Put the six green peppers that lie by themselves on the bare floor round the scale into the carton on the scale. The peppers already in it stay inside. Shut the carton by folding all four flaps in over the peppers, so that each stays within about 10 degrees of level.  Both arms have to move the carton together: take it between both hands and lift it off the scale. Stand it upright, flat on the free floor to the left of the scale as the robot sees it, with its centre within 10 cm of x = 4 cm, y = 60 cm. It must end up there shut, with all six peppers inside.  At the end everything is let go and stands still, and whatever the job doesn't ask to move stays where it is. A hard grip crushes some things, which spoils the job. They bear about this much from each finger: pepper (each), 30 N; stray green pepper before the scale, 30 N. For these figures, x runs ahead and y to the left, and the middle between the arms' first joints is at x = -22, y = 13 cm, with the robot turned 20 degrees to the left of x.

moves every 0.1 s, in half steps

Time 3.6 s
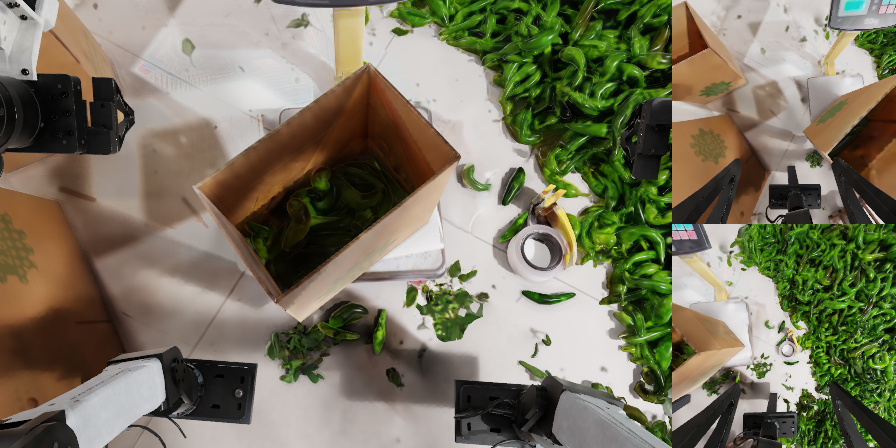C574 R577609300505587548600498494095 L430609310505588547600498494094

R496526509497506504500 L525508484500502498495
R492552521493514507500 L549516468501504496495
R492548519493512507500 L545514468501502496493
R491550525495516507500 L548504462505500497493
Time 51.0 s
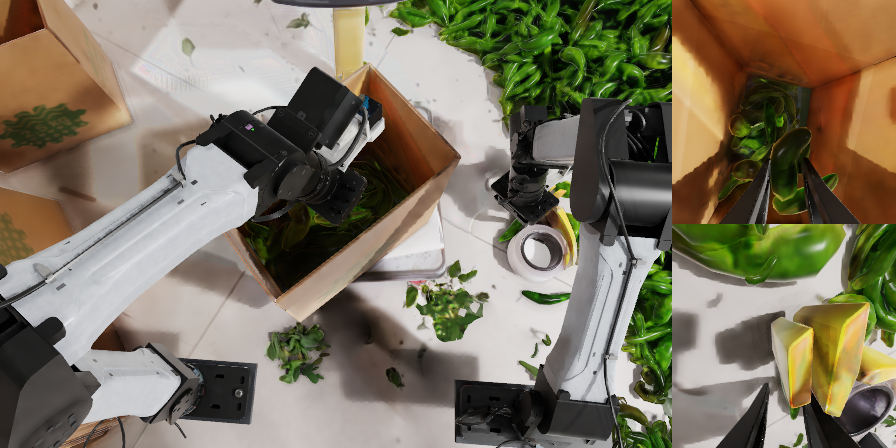C574 R580725316522597487558476422035 L498658305535592517576483437033

R497516504503498507500 L534586513487488481500
R495514503503498505500 L531582510489490484500
R493512503501498504500 L529570509492492486500
R493512503501496504500 L525560509494494487500
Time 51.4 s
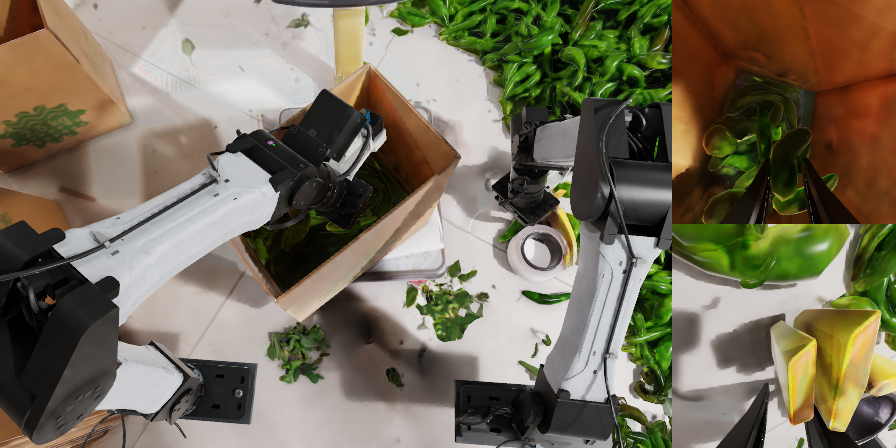C574 R581726316522597487557477422035 L500669306538591516577478440033

R494512501501498506500 L521552506494494489500
R495510503501498504500 L518542501494496491500
R493508505503498505500 L514538499493498493500
R493508505503498505500 L513536496493498495500
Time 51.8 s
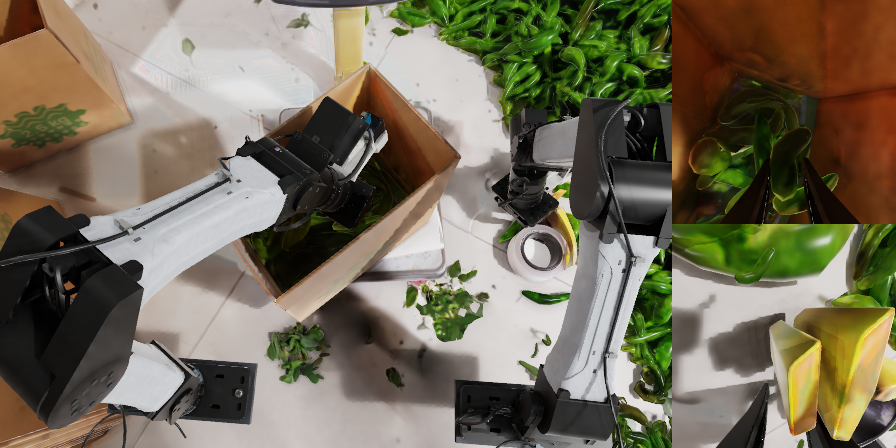C574 R581726316522597487558476422035 L502673308540590517578477442033

R493508505503498505500 L510540492491500496500
R493508503501498504500 L510542490491500496500
R494510499 L508542489491500496500
R494508499 L508538489491500496500
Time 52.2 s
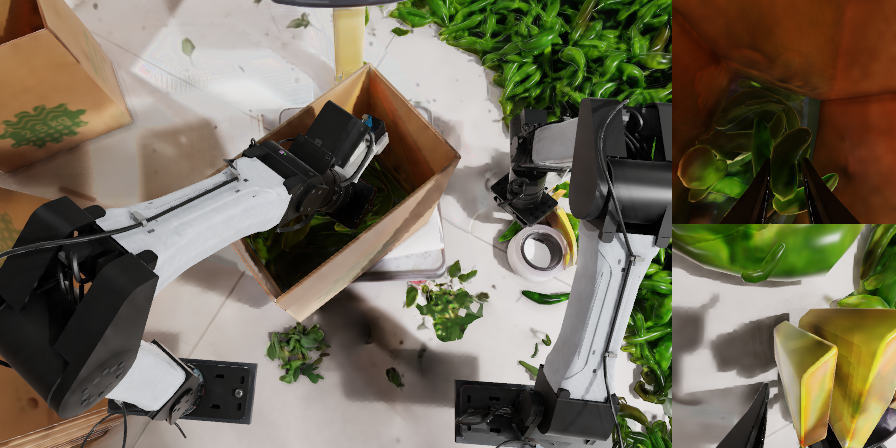C574 R580727317521597488558478422035 L503676308540590517578476442033

R496506499 L506532489491500496514
R498506500 L506528489491500496512
R498506500 L505526487490500498507
R498506500 L503526484490500498500
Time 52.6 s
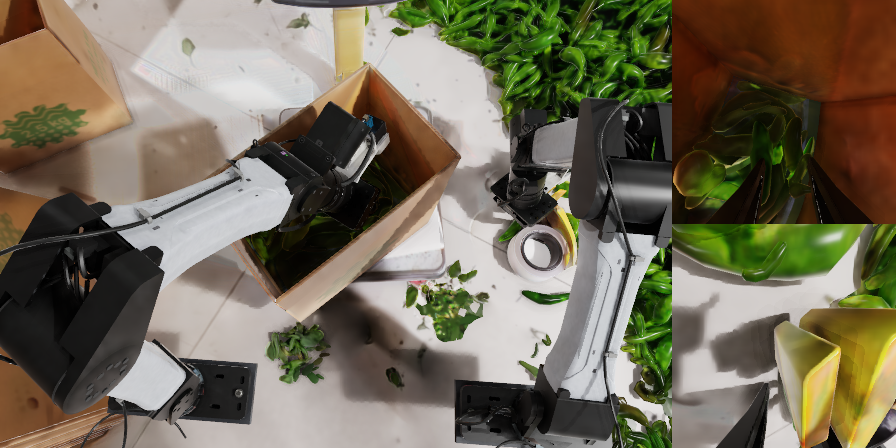C574 R580727317521597488558478422035 L503677309541589518578476442045

R498506500 L503526484490500498500
R498506500 L501526486490498498500
R498506500 L500522488492500499500
R498506500 L500514490494500501500
